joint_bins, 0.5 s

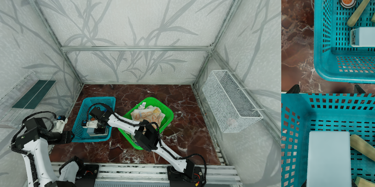R joints 63 147 133 -47 -16 -28, 235 259 61, -4 55 -83, 100 8 1, 42. L joints 43 48 50 -72 15 36, 152 384 160, 39 2 -92, 8 -100 1, 65. Camera -68 -66 820, 64 3 -77, 2 -100 -2

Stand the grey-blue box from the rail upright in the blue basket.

128 131 127 129 128 128 87 128 128 128 128 128 128 184
